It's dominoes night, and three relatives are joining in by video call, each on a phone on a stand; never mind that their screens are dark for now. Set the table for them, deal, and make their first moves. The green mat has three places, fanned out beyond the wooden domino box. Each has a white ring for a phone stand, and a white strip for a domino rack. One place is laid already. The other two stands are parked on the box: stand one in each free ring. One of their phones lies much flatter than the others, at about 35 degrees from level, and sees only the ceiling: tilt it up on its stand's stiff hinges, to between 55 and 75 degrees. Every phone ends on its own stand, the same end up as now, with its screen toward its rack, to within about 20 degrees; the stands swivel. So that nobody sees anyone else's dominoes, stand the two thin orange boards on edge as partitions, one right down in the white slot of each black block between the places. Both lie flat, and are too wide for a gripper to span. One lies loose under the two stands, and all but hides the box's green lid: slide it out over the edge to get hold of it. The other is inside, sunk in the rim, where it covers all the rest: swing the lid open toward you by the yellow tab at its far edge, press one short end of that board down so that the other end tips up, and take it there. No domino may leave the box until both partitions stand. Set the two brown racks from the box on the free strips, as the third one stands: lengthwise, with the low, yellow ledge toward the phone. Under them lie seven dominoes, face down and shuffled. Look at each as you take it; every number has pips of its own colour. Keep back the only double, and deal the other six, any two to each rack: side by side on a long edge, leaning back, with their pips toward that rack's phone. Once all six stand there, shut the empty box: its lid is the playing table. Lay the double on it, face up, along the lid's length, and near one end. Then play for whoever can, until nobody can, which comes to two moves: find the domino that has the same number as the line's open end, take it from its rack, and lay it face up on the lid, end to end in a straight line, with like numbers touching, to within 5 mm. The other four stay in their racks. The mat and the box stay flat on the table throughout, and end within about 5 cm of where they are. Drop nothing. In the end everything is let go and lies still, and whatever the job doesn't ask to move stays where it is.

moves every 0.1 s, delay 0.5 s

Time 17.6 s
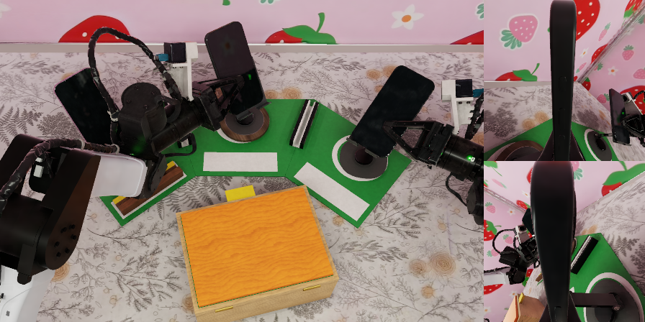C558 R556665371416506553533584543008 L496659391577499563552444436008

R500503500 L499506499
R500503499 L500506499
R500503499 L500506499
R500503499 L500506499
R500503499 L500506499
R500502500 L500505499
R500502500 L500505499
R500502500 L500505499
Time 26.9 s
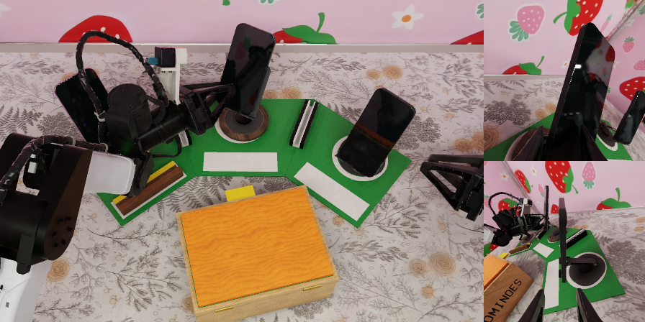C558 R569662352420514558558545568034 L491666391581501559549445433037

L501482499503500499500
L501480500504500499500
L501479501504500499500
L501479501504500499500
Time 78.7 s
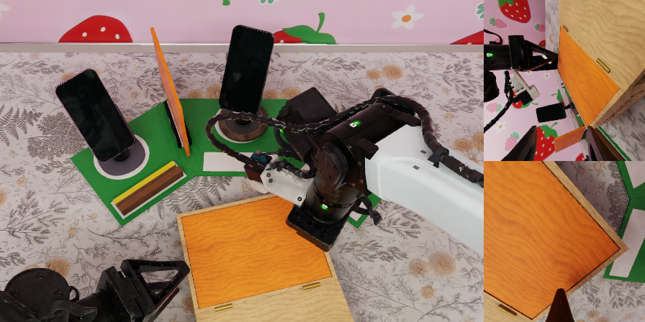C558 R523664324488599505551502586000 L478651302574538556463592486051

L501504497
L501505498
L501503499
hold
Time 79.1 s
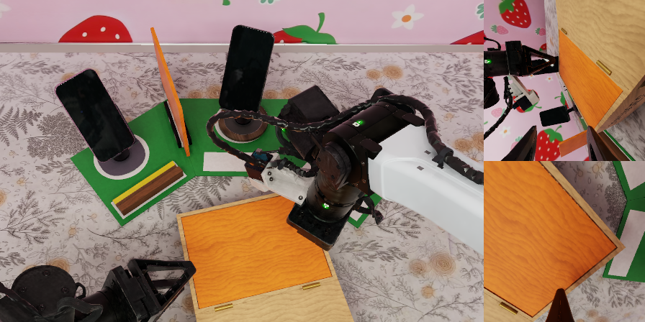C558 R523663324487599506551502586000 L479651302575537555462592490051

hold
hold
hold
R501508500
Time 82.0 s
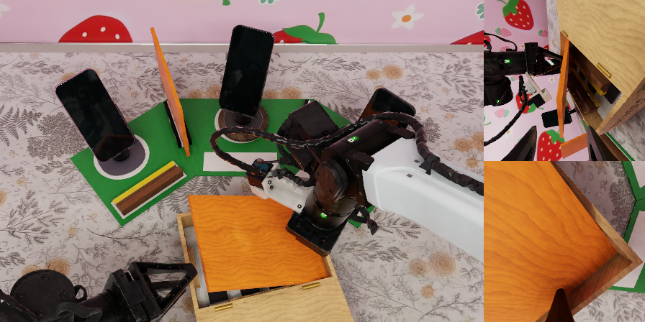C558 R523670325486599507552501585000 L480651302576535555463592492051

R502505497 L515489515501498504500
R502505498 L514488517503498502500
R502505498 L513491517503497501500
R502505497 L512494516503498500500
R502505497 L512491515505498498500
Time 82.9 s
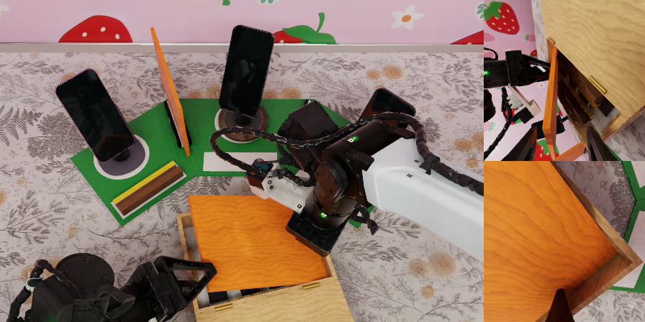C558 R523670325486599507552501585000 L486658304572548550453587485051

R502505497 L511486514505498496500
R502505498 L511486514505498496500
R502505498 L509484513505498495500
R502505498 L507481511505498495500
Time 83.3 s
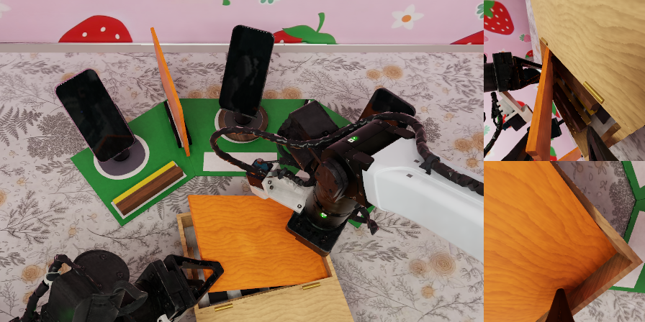C558 R523670326486599507552501585000 L487659305572547551453587486051

R502505497 L506481510505498495500
R502505498 L505482509505498496500
R502505498 L505483509504498496500
R502505498 L505483509504498496500
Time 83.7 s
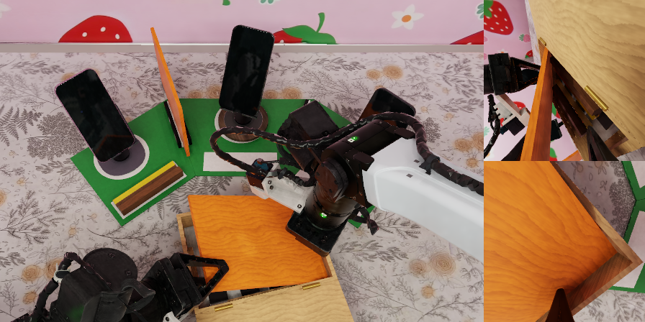C558 R523670326486599507552501585000 L489660306572547551453587486051

R502505497 L504485508503499496500
R502505497 L502491505502499497500
R502505498 L500497502
R502505498
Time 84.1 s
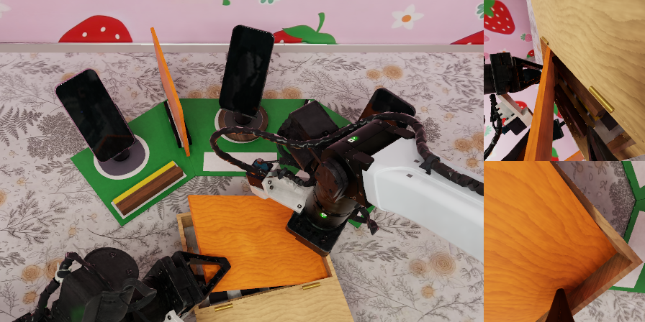C558 R523670326486599507552501585000 L489659307572546552453587487051

R502505498
R502505497
R502505498
R502505498
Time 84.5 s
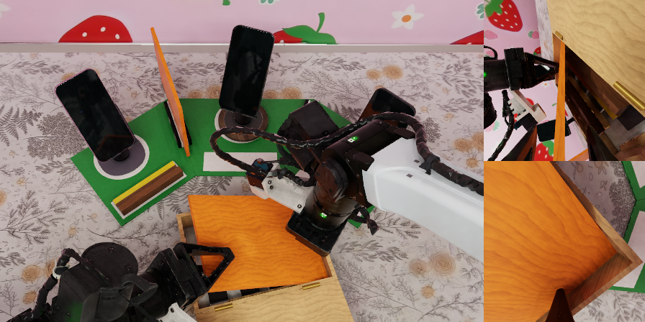C558 R523670326486599507552501585000 L490656309573542554457590489051

R502505498
R502505498
R502505498
R502505497
R502505497
R502505497
R502505498
R502505498
R502505498
R502505498 L500501499500500501460
R502505497 L500501499500500501460
R502505497 L499501500500500501470
R502505498 L499501501500500501489
R502505498 L499501500500500501495
R502505498 L500501499500500501495
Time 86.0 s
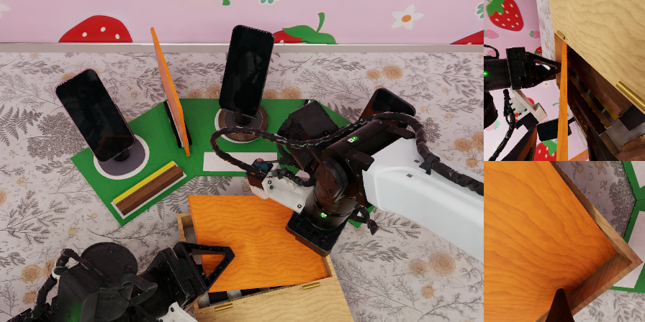C558 R523670326486599507552501585000 L490655309573542554457590489021

R502505497 L500501499500500500495
R502505497
R502505498
R502505498
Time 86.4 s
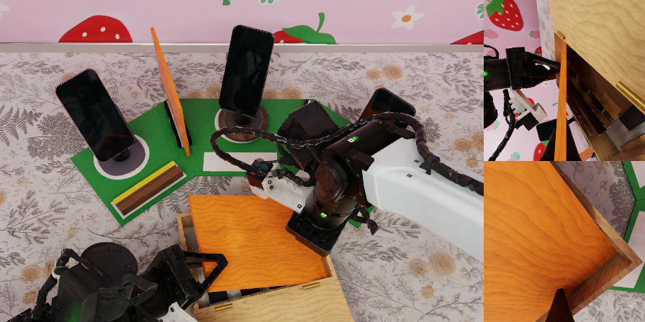C558 R523670326486599507552501585000 L490656309573542554457590489006

R502505498
R502505497
R502505498
R502505498
R502505498
R504494498
R506484498
R508471499499500499540
R509458500499500499540
R519452497504503502529
R532452491507507503505
R526460487507505504500
R524461483509506507500 L497496500
R525466482510508510500 L494492499
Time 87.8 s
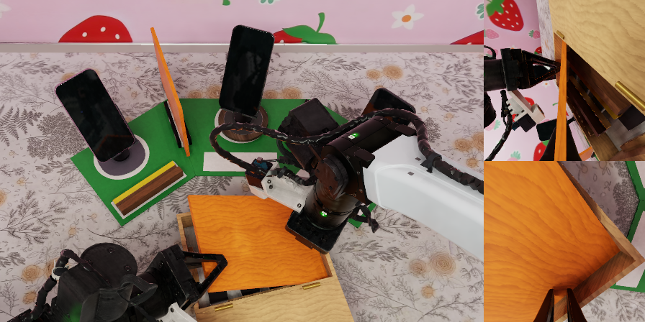C558 R521667325484599504551505586039 L490656309573541554457590489006

R522473483508508510500 L494492498
R521467486511509513500 L493487498
R518464488513509515500 L493484498
R515470488511508513500 L495484499
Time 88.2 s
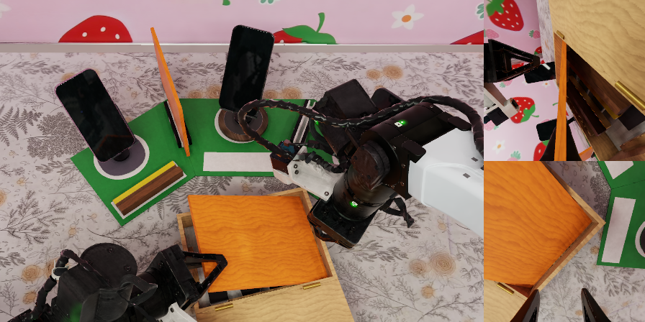C558 R530657323482598511557501582044 L490656309573541554457590489006

R520465485513509514500 L497476499
R523462483514510516500 L499468501
R527463480513510516500 L499459501
R524462481513509515500 L500453501502503499495
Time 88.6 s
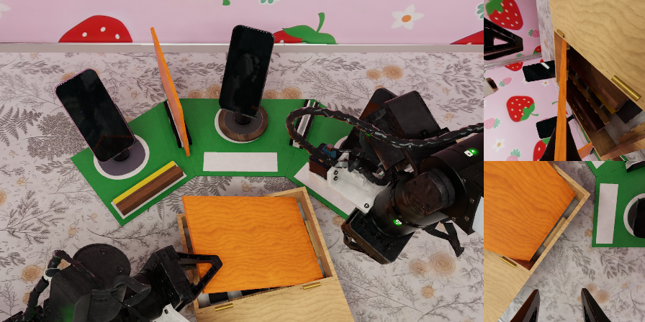C558 R539651317476595520564500577044 L488654308572543554457589488006

R510474486508504511500 L502458500503503498495
R501487489503500506500 L502466500503503498495
R496493493501497504500 L502476499502503498495
R496494494501497503500 L503477499502503498495
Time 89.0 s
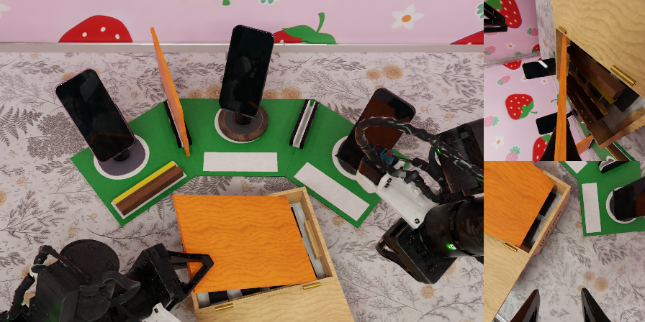C558 R550642312468587538575499566044 L485648307571545554455588486006

R496494495501498502500 L504471501504503497495
R496494495501498502500 L505467502505503496495
R498494496 L505468502506503495495
R498494497 L505471502506503495495
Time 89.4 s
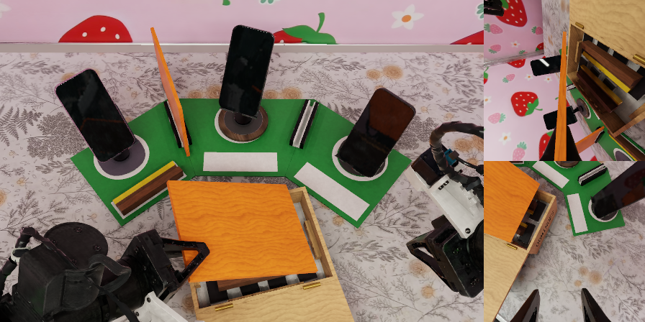C558 R553638310465583543577500563044 L485643307571546554454588485006

R499494498 L505474501505503495495
R500496500 L505475502505503495495
R500498501 L505474502506503495495
R500498501 L506473503506503495495
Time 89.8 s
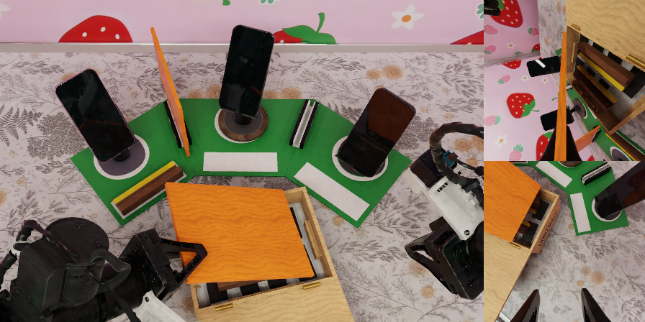C558 R552638309463583541577502564044 L485642307570548553453587484006

R500498502 L505476502506502495495
R500498502 L504484501504502497495
R500498501 L502493501
R500498502 L501497501
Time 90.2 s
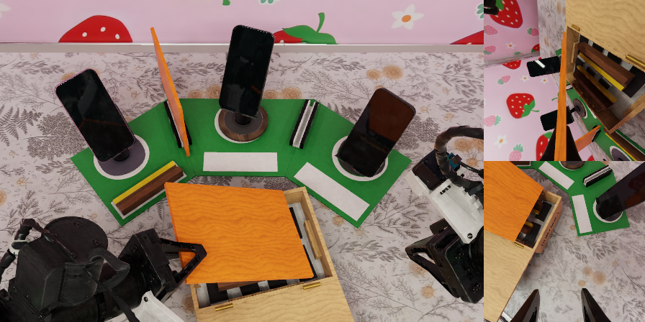C558 R552637308462582542576502565044 L484642307570548552453587484006

R500498502 L501498502
R500498501
hold
hold
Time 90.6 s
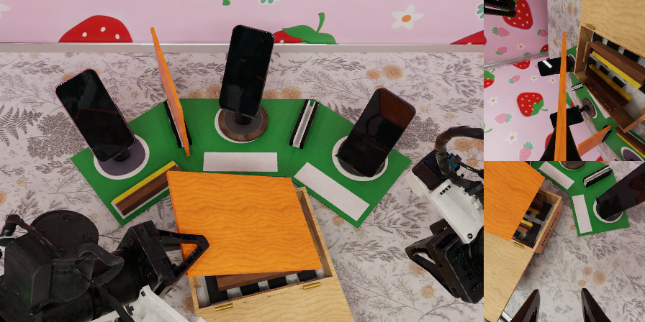C558 R552637308462582542576502565044 L486636307573543553456589489006

hold
hold
hold
hold
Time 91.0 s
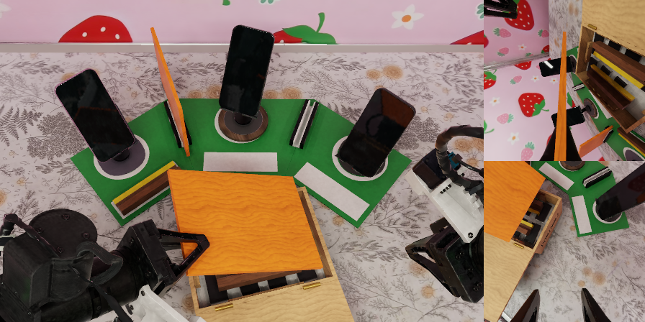C558 R552637309462582542576502565044 L486635307573543553456589489006

hold
hold
L502495504498497497495
L504489508496496494495
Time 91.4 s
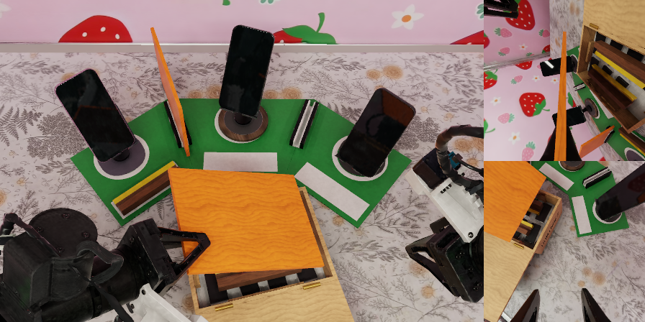C558 R552637309462582542576502565044 L486635307573543553456589489006

L509491518493492489495
L512494525490489485495
L514501530488486482495
L515502532487485480495
L515498534488483478495
L515495534488483476495
L514493534489483475495
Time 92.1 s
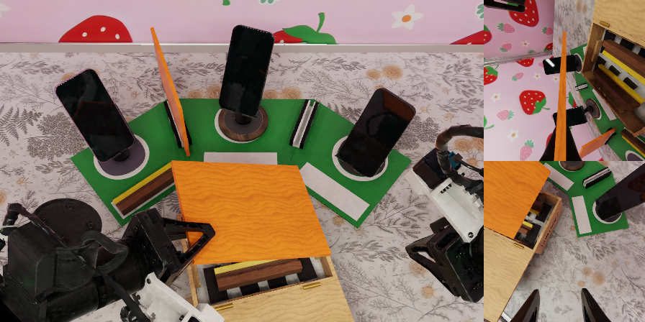C558 R552637309462582542576502565044 L489635312574540554464591481006

L515492532489483475495
L514492531489483475495
L514493531488483475495
L513494530488483475495
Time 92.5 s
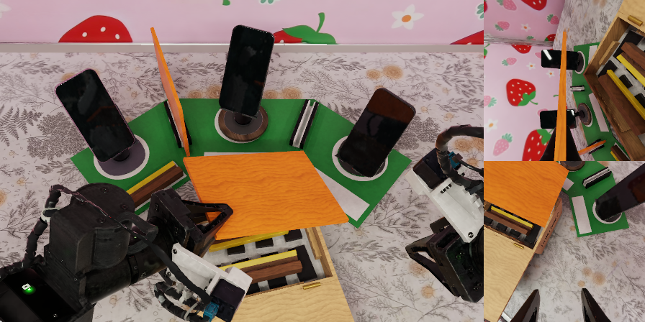C558 R552637309462582542576502565044 L494639321572538559480592466006

L514496528488484476495
L514497527488484476495
L514498527488484476495
L513499527487483476495
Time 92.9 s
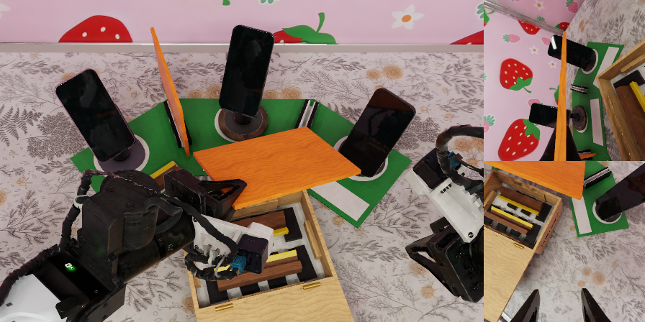C558 R552637309462582542576502565044 L498640331568531566505588453006

L512500526487483476495
L512501526487483476495
L511502526487483477495
L512504527486483477495
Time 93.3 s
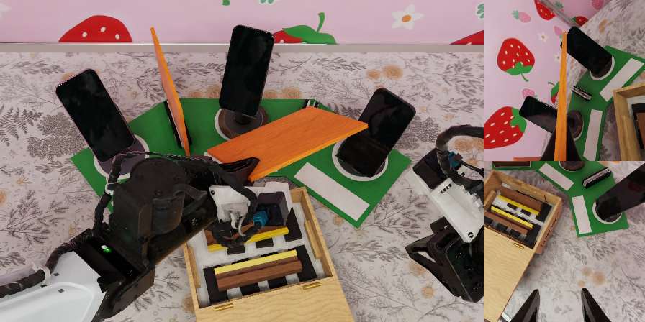C558 R552637309462582542576502565044 L503641340564526572529579445006

L511505527486483477495
L512507527486484477495
L512511526485484478495
L512514526484484479495
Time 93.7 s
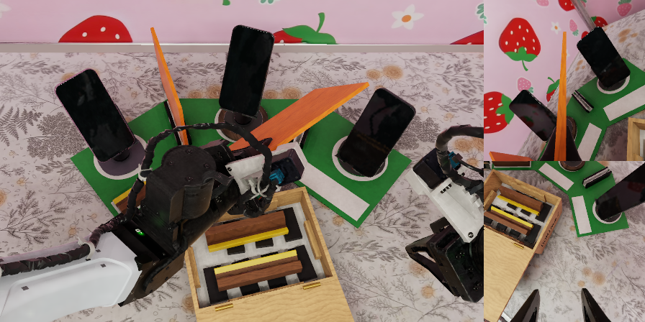C558 R552637309462582542576502565044 L509642350556523579555561443006

L512517526483484480495
L512522527482484480495
L512526526482484482495
L507526516485488488495
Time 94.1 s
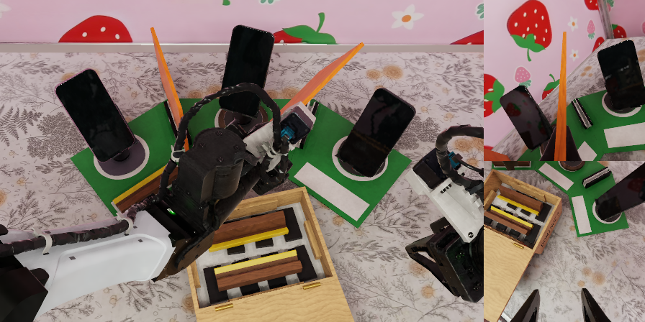C558 R552637309462582542576502565044 L513642358550521584573543446006

L505528512486489490495
L504527509488490492495
L506526510489491492495
L505525507490492494495
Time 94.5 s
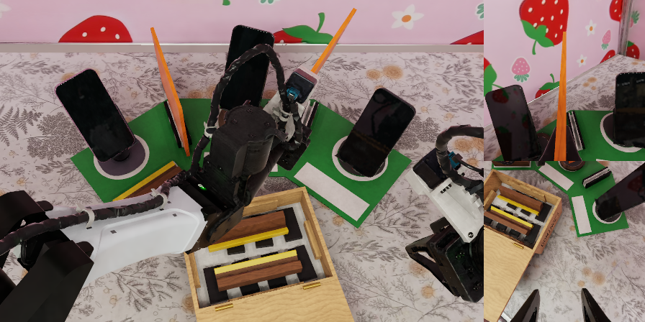C558 R552637309462582542576502565044 L519642369543521588586519453006

L502526503492494497495
L500525499493495500495
L500524497494496501495
L500524497495497502495
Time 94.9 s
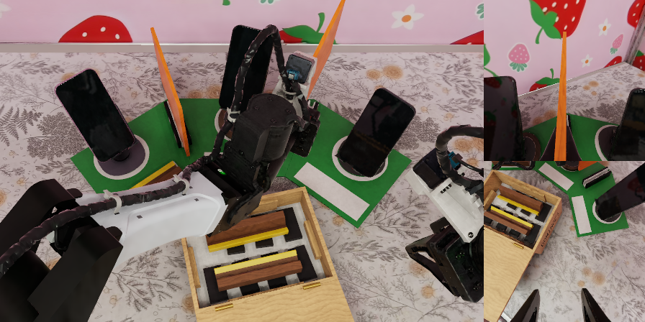C558 R552637309462582542576502565044 L521647375538524589592503460006

L501523498495497502495
L501523498495497502495
L501519497496497502495
L500516496497497502495
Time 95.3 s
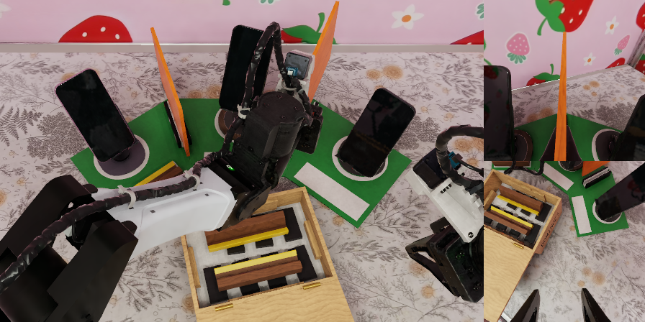C558 R552637309462582542576502565044 L522650376536527589593498463006

L500514496497498503495
L500514496497498503495
L500513496497498503495
L500513496497498503495
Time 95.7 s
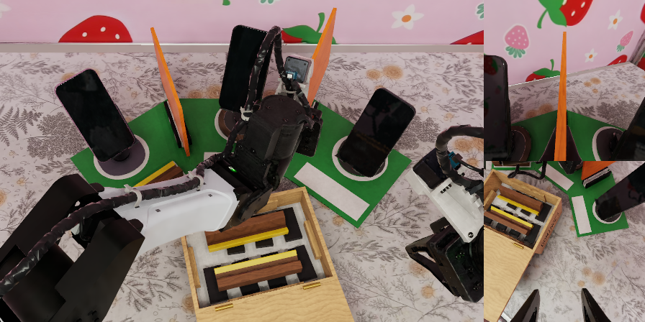C558 R552637309462582542576502565044 L522653376536528589593497463006

L500513497497498502495
L499510498498499502495
L498506499
L498501500
hold
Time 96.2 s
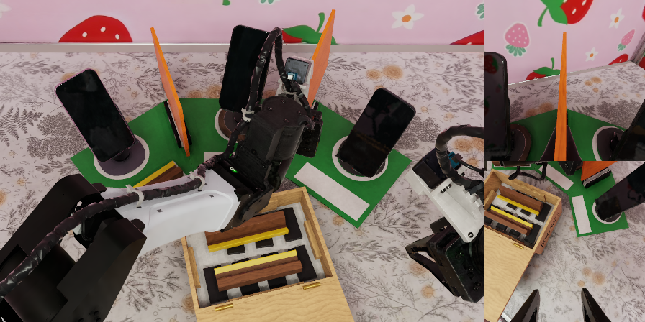C558 R552637309462582542576502565044 L522653376535529589593498464006

hold
hold
L500504500
L500508500499500501495
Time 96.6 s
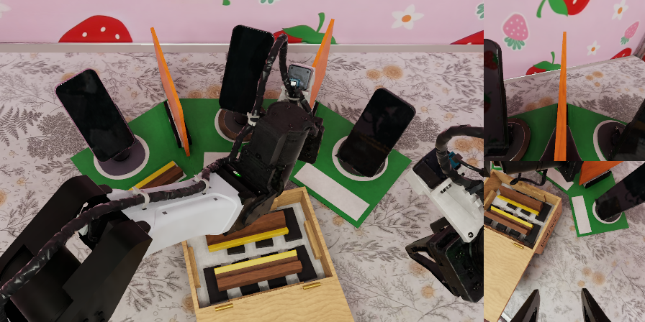C558 R552637309462582542576502565044 L522656375534532589594499465006

L500512500
L500515500498500502495
L499515500
L499513500
L499512500498500501495
L499513500
L499512500
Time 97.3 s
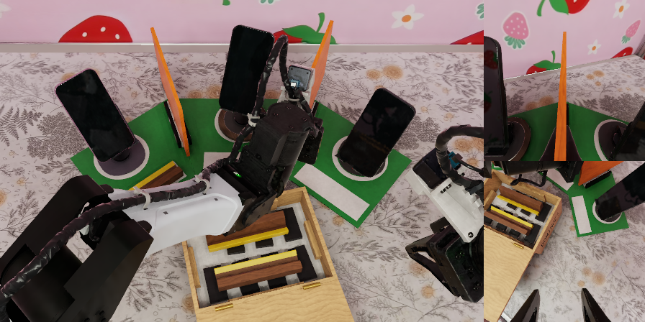C558 R552637309462582542576502565044 L522658375533533588594499465006

L500509500
L500506500
L500506500
L500506500
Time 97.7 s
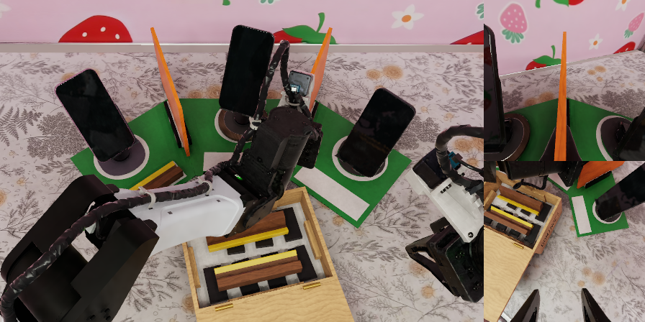C558 R552637309462582542576502565044 L522661375533534588594500465006

L499506500
L499506500
L500506499
L500505499
L500505499
L499505499
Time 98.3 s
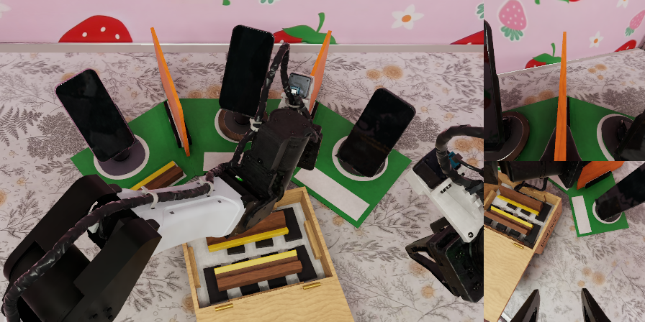C558 R552637309462582542576502565044 L522662375533534588594500465006

L500505499
L500505499
L500505499
L499505499
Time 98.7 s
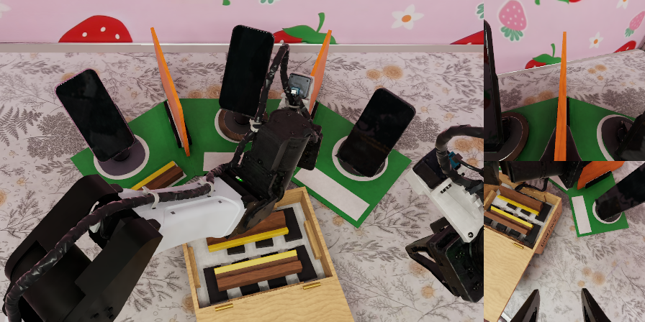C558 R552637309462582542576502565044 L522662375533534588594499465006

L499505499
L499505499
L500504498
L500504498
L500504498
L499504499
L499504499
L499504499
L499504499
L499504499
L499504499
L499504499499500502539
L499504499499500502539
L500502499499500502526
L501491501
L502484503503500498500
L502483503504500497500
L499478493503500498500
L495473482503500498500
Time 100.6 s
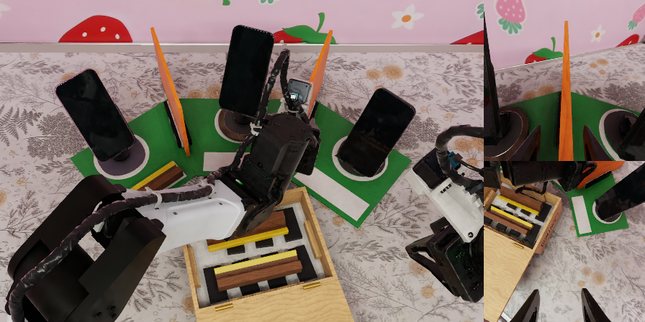C558 R552637309462582542576502565044 L521667374532538587594501465044

L490466472503500498500
L489454467504499496500
L480457474503494495500
L468468483500488496500
L459486497496482498500
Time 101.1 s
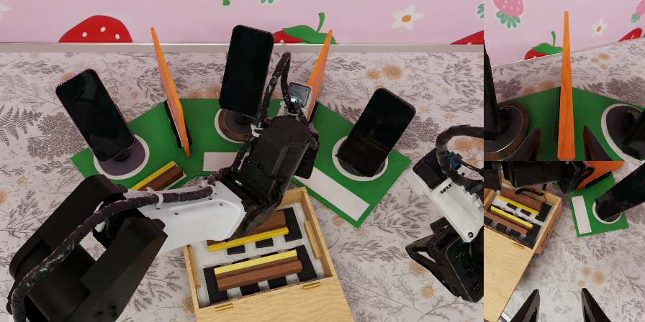C558 R552637309462582542576502565044 L520668371531541586593503465044

L456501505491478500500
L458507516489475501500
L461505525489473501500
L469502535491474501500
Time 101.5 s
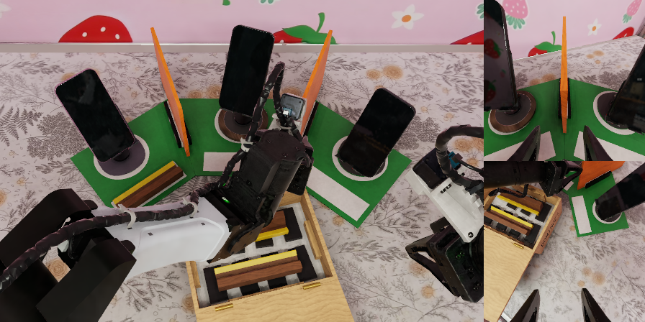C558 R552637309462582542576502565044 L515659362530540587595500468044

L473513535490476502500
L476523523489482504500
L479524518491488505500
L483518516494493505500
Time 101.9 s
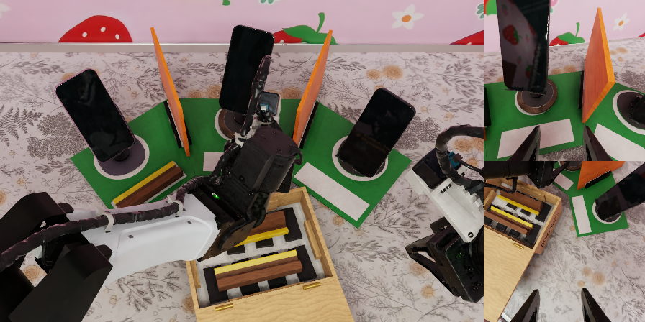C558 R552637309462582542576502565044 L506660365514547587599498485044

L489509514498495503500
L490505515499496502500
L492504514499497502500
L494503515
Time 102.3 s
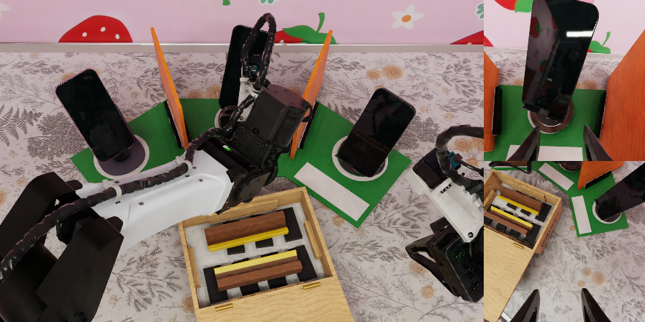C558 R552637309462582542576502565044 L502662376498554584600498503044

L494505513
L494506510
L495506509
L496505509
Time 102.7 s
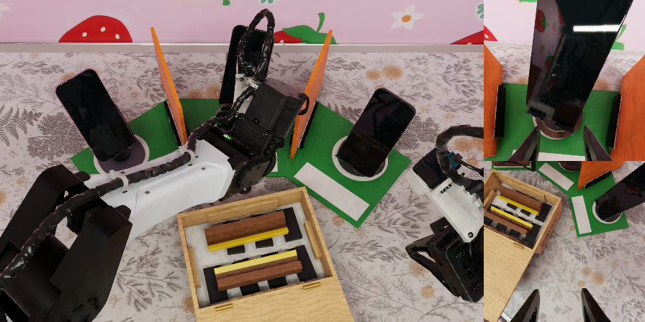C558 R552637309462582542576502565044 L501663381496555584600499506044

L496504509
L496504509
L496504509
L496504508
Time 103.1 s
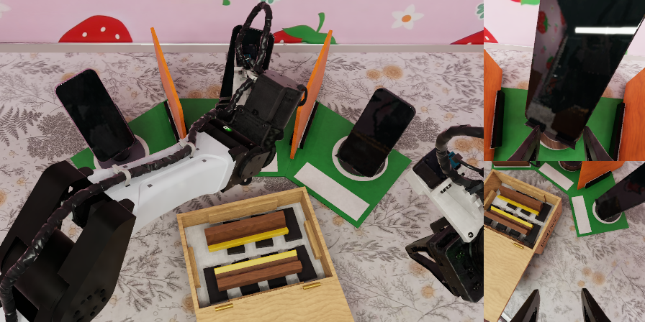C558 R552637309462582542576502565044 L500664383495555583600498507044

L495505506
L494505505
L494505504
L494505504
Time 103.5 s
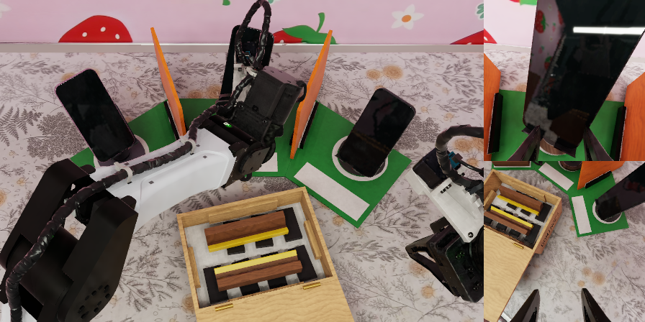C558 R552637309462582542576502565044 L500664385495555584600498507044

L494506504
L495505503
L495505502
L497503500
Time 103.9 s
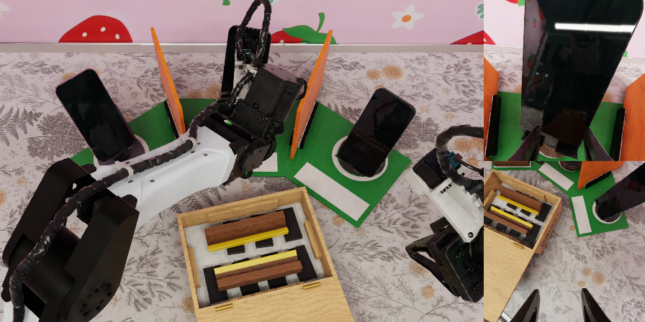C558 R552637309462582542576502565044 L500664385495555584600498507044

L499502500
L500500499
hold
hold
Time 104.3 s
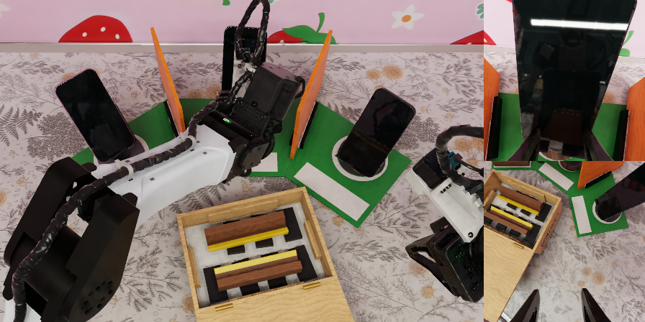C558 R552637309462582542576502565044 L499665386494555583600499507044

R493504504497507501500 L501496489
R486508507495515502500 L502492479
R482510511492521503500 L502487467
R483510515492527504500 L502475461502500499500
